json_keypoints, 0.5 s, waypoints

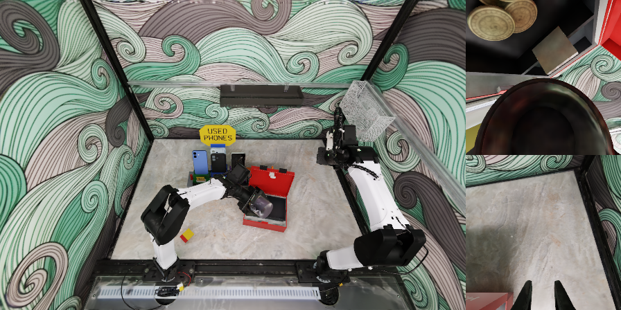R 380 -325 275, 60 -11 -79, -18 -98 0, 23. L 223 -68 130, -23 -78 -58, 67 -56 49, 77. Camera -120 60 894, 64 0 -77, 0 -100 1
{"right": {"points": [307.6, -311.7, 369.7, 383.9, -303.6, 275.0, 376.3, -345.7, 274.9]}, "left": {"points": [250.7, 25.8, 199.2, 255.7, -95.0, 153.3, 190.5, -41.0, 106.2]}}

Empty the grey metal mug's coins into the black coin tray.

{"right": {"points": [307.6, -311.7, 369.7, 384.1, -303.3, 275.0, 376.4, -346.0, 274.9]}, "left": {"points": [247.4, 58.3, 230.0, 241.1, -56.0, 184.2, 236.5, -23.8, 138.7]}}
